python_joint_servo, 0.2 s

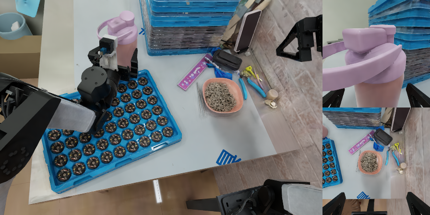R joints -12 76 98 -84 -5 -11, 272 -352 309, 47 0 -88, -1 -100 0, 95. L joints -36 136 66 73 -13 0, 501 -3 105, 92 -39 5, -39 -92 0, 95. Camera 65 6 566, 42 -18 -89, -20 -97 10
right.servo_j([-0.216, 1.328, 1.706, -1.471, -0.094, -0.186])
right.gripper.move(0.095)
left.servo_j([-0.621, 2.381, 1.154, 1.271, -0.224, 0.003])
left.gripper.move(0.095)

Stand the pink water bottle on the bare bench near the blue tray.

left.servo_j([-0.616, 2.415, 1.209, 1.231, -0.201, 0.003])
